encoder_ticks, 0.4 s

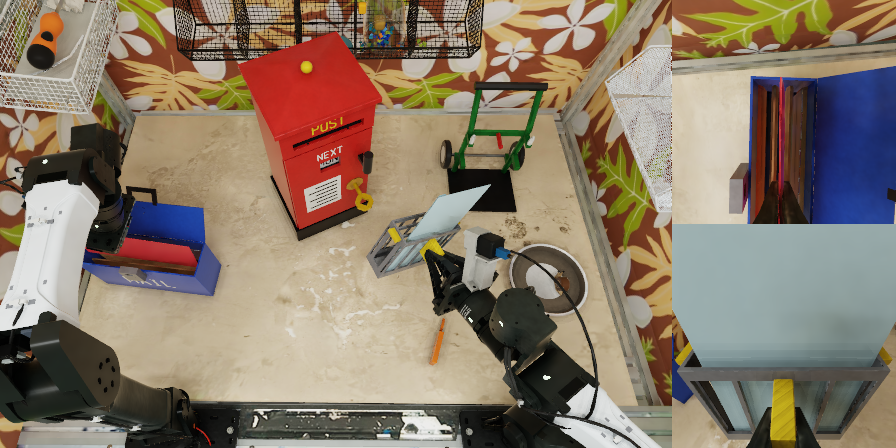R joints 34 40 20 8 4 22, 262 -142 208, 85 48 -22, 40 -85 -34, 12. L joints 11 94 89 -76 -23 -72, 305 429 191, 5 40 -91, 99 -10 1, 3. Camera -5 10 855, 45 2 -89, 1 -100 -2
2436,2500,2277,2139,2099,2293,12,2176,3118,3059,1179,1788,1233,3

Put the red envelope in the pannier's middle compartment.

2436,2500,2277,2139,2099,2293,0,2194,3136,3039,1207,1826,1255,0
